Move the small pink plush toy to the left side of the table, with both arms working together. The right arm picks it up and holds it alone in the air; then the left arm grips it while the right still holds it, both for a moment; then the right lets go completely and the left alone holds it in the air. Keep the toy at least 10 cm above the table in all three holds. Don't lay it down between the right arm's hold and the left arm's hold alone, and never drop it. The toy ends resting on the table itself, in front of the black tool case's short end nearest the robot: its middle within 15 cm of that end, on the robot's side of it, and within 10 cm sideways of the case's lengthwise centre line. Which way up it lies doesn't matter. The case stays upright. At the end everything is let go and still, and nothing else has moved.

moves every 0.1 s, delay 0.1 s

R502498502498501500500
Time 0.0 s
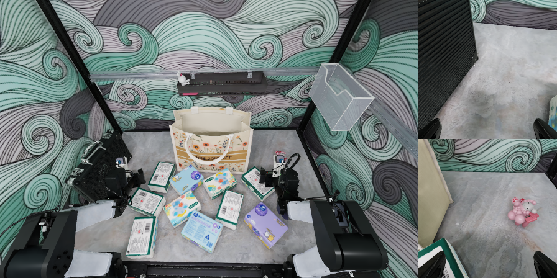C547 R567678365503539592600498497094 L401678363478547585597503524094

R504496504495502501500
R509490511489505502500
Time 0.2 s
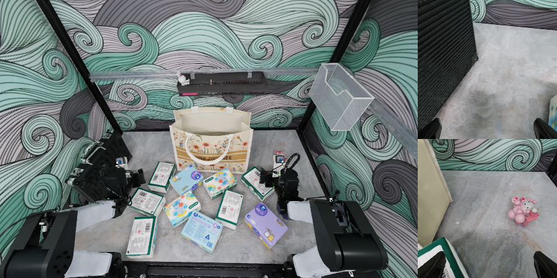C547 R567679364503541591600498497094 L401678363478547585597503524094

R513481518485508504500
R518483522480511505500
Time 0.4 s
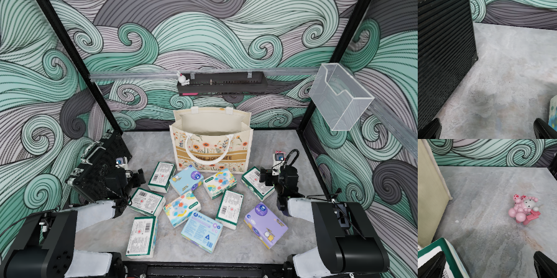C547 R567677367504545589600498497094 L401678363478547585597503524094

R524495518475514505500
R526513512470514505500
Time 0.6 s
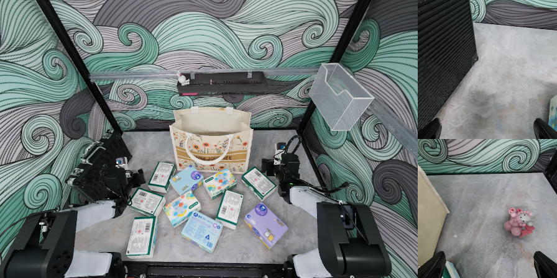C547 R569670373506549587600500493094 L401678363478547585597503524094

R526527509466515506500
R525533506466514506500
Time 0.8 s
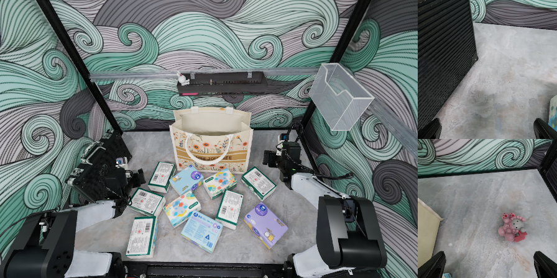C547 R573669378510559580599502486094 L401678363478547585597503524094

R522530503469513505500
R517524498475511504500
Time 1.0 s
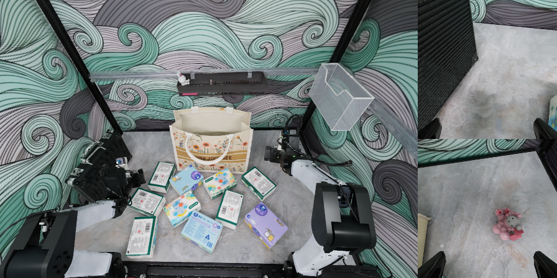C547 R577672382513570570598503480094 L401678363478547585597503524094

R514521495480509503500
R512517496485507502500
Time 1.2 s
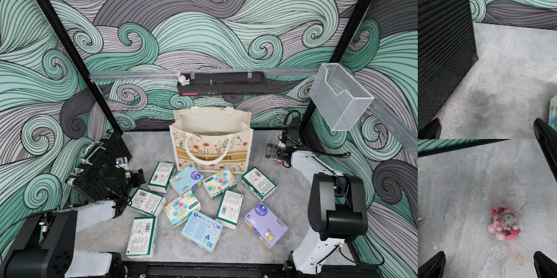C547 R579675383514577562597502476094 L401678363478547585597503524094

R512514499488506501500
R512511501490506501500
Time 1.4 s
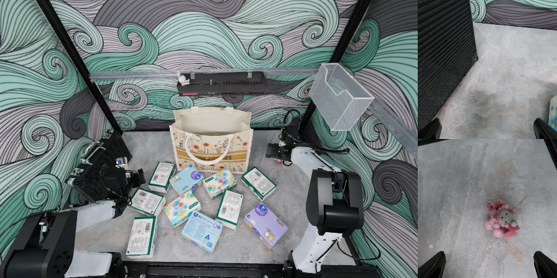C547 R580677383514581556596502473094 L401678363478547585597503524094

R511509501492505501500
R510508502493505500500
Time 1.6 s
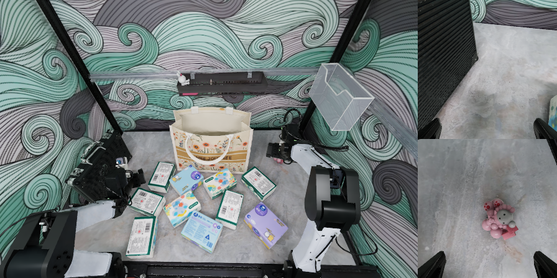C547 R581678384514583553596502472094 L401678363478547585597503524094

R510508502493504500500
R509508503493504500500
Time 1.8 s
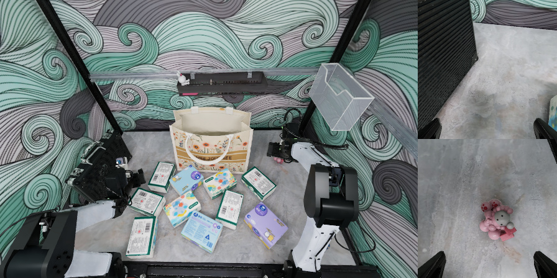C547 R582679385515585551595501470094 L401678363478547585597503524094

R508506501495504500500
R507505498496503500500
